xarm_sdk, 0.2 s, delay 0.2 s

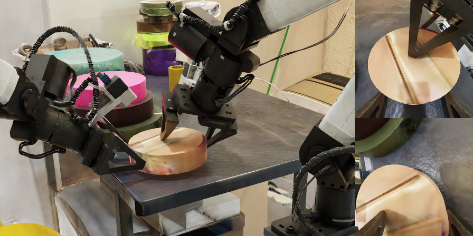R 241 -228 46, 49 18 -85, -18 -94 -30, 80. L 259 -130 30, -16 -86 -48, -99 17 3, 86. Camera -459 160 350, 84 -44 -32, -48 -88 -3
right.set_servo_cartesian([240.5, -228.2, 45.6, -160.8, -25.2, -19.5])
right.set_gripper_position(726)
left.set_servo_cartesian([258.7, -129.5, 29.5, 176.0, -61.0, -96.2])
left.set_gripper_position(774)

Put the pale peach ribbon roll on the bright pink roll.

right.set_servo_cartesian([250.3, -212.6, 67.9, -156.0, -24.7, -16.8])
right.set_gripper_position(728)
left.set_servo_cartesian([265.3, -137.3, 69.4, 182.1, -63.7, -101.2])
left.set_gripper_position(773)
